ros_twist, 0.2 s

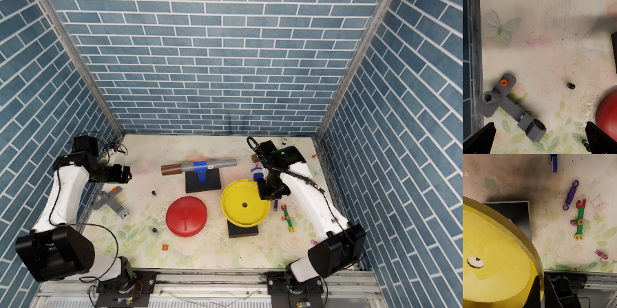R 239 -208 214, 3 0 -100, 10 -100 1, 4. L 330 376 200, 40 -1 -92, 0 -100 1, 92. Camera -108 -59 899, 63 -1 -78, 0 -100 2

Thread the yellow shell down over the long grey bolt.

right_twist: {linear: {x: 0.002, y: 0.000, z: 0.002}, angular: {x: 0.00, y: -0.02, z: -0.01}}
right_gripper: {position: 0.000}
left_twist: {linear: {x: 0.000, y: 0.000, z: 0.000}, angular: {x: 0.00, y: 0.00, z: 0.00}}
left_gripper: {position: 0.092}
